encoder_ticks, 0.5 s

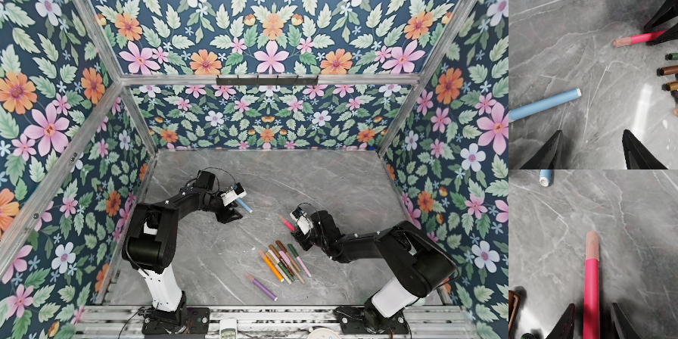R joints 31 95 26 24 -7 -6, 300 -105 19, 54 46 -70, 65 -76 0, 38. L joints -10 104 61 -24 41 47, 359 130 75, 17 -68 -71, -92 -36 13, 56. Camera -113 57 903, 64 1 -77, 0 -100 -1
2396,3124,2349,2318,1971,1975,38,1937,3231,2743,1778,2511,2579,56

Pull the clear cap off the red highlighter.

2391,3128,2349,2303,1961,1971,38,1937,3231,2743,1778,2511,2579,56
